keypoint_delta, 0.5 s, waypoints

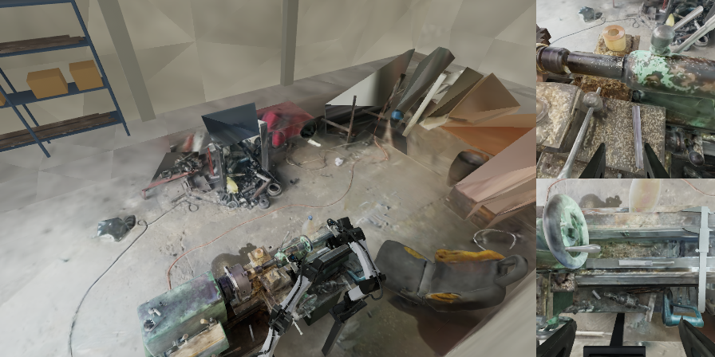R 386 1316 882, -25 88 40, 86 1 50, 92. L 122 1365 727, -51 64 57, 76 3 65, 31. Camera 1765, 0 68 74, 100 0 0

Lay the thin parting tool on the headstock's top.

L513521510486487502495489505
